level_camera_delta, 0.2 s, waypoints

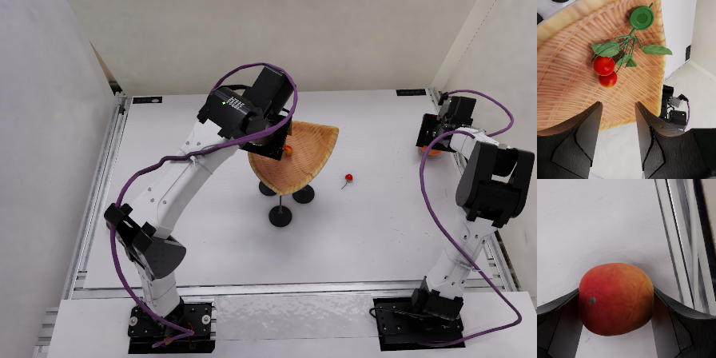R 504 859 621, 19 74 64, 97 -3 -26, 62. L 18 594 439, 14 85 50, 30 -52 80, 39. Camera 888, -2 87 50, 100 2 0

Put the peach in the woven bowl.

R498502499500500500459 L464479473497499507501
